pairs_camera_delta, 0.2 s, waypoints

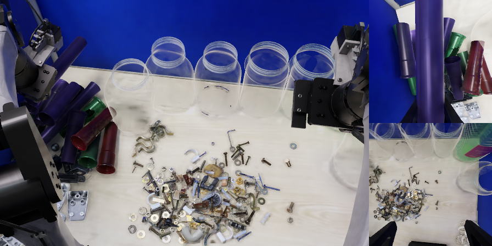R 221 -13 616, -2 13 99, 99 12 1, 91. L -294 -65 799, -1 28 96, 93 36 -9, 28. Camera 811, 0 -53 -85

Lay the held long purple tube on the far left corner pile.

R: position x=+14 y=-6 z=-16 rotation rx=+3.4 ry=+4.1 rz=-1.3 grip=+1 | L: position x=-13 y=+10 z=-1 rotation rx=-3.8 ry=-0.6 rz=+2.8 grip=-28
